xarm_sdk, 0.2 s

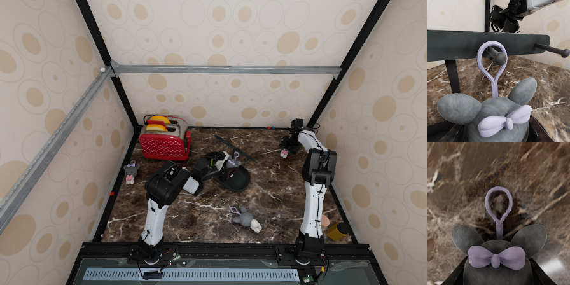R 558 -386 24, 34 -5 -94, -52 -84 -15, 58. L 376 -37 116, 43 -90 -9, -89 -44 10, 57. Camera -139 71 893, 65 -1 -76, 0 -100 2
right.set_servo_cartesian([558.2, -385.6, 23.8, -170.8, -18.2, -34.9])
right.set_gripper_position(528)
left.set_servo_cartesian([376.2, -37.4, 116.4, 130.4, -82.3, -14.4])
left.set_gripper_position(514)

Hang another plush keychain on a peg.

right.set_gripper_position(459)
left.set_servo_cartesian([382.1, -39.5, 115.4, 129.5, -82.4, -12.7])
left.set_gripper_position(418)
